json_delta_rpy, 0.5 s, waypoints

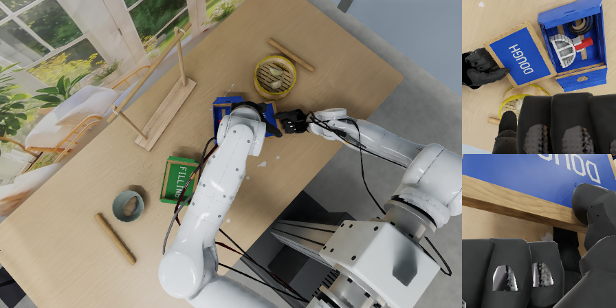R 401 -262 53, 95 29 11, -9 -8 99, 5, tips 4 -142 172, 6 -169 176, 3 -140 115, 13 -136 104, 23 -130 90. L 383 -120 274, -58 -7 -81, 76 -41 -51, 88, tips -67 99 180, -67 214 181, -9 137 114, 2 136 103, 13 133 91. Camera 287 129 1130, 12 -16 -98, -75 -66 1

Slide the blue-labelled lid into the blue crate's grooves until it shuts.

{"right": {"position": {"x": 9.9, "y": 0.0, "z": -1.3}, "rotation": {"roll": -3.7, "pitch": 2.7, "yaw": -0.2}, "grip": 0.00, "thumb": {"thumb_x": -0.2, "thumb_y": -0.3, "thumb_z": -0.1}, "ring": {"ring_x": 0.1, "ring_y": 0.0, "ring_z": 0.1}, "little": {"little_x": -0.1, "little_y": 0.0, "little_z": -0.1}}, "left": {"position": {"x": -0.5, "y": -0.6, "z": 0.3}, "rotation": {"roll": -0.5, "pitch": -0.4, "yaw": 0.2}, "grip": 0.96, "thumb": {"thumb_x": 0.3, "thumb_y": 0.2, "thumb_z": 0.1}, "index": {"index_x": 0.3, "index_y": -0.2, "index_z": 0.1}}}
